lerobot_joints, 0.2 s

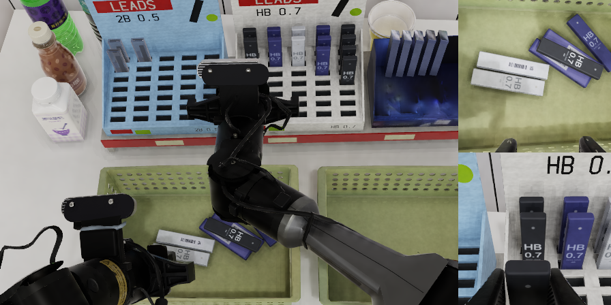R joints 55 132 -114 -72 51 89, 465 94 169, 92 6 -40, 6 -100 0, 19. L joints -54 55 -48 19 62 -62, 192 177 182, 45 -16 -88, 5 -98 20, 30. Camera -3 -3 879, 44 14 -89, 10 -99 -10
{"right_j1.pos": 55.3, "right_j2.pos": 131.6, "right_j3.pos": -114.4, "right_j4.pos": -72.5, "right_j5.pos": 51.0, "right_j6.pos": 88.6, "right_grip.pos": 19, "left_j1.pos": -54.1, "left_j2.pos": 55.4, "left_j3.pos": -48.2, "left_j4.pos": 19.3, "left_j5.pos": 62.3, "left_j6.pos": -62.1, "left_grip.pos": 30}

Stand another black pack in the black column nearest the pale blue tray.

{"right_j1.pos": 52.5, "right_j2.pos": 136.1, "right_j3.pos": -123.4, "right_j4.pos": -68.2, "right_j5.pos": 50.1, "right_j6.pos": 81.3, "right_grip.pos": 8, "left_j1.pos": -54.1, "left_j2.pos": 55.4, "left_j3.pos": -48.2, "left_j4.pos": 19.3, "left_j5.pos": 62.3, "left_j6.pos": -62.1, "left_grip.pos": 31}
